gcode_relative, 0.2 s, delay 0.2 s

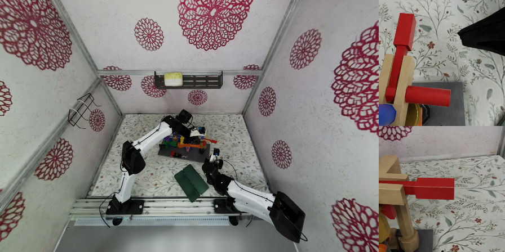R 263 -214 166, 96 -19 -20, -19 -98 -1, 0. L 318 -121 204, -13 -70 -70, -98 21 -3, 0. Camera -118 -61 887, 64 -1 -77, -1 -100 0

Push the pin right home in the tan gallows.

T2 G91 G1 X0.3 Y0.2 Z-0.7 A0.1 B0.1 C-0.1 S0.0
